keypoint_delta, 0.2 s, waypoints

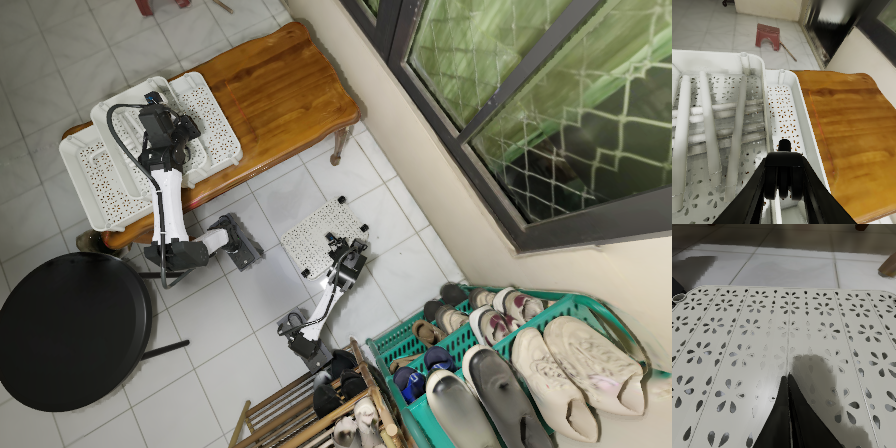R -39 1330 181, -57 58 59, 73 4 68, 0. L -474 784 480, -19 60 78, 92 -16 35, 31. Camera 1402, 0 98 19, 100 0 0

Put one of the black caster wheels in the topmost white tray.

R493516490511518489512519488 L457495531452496491510485511
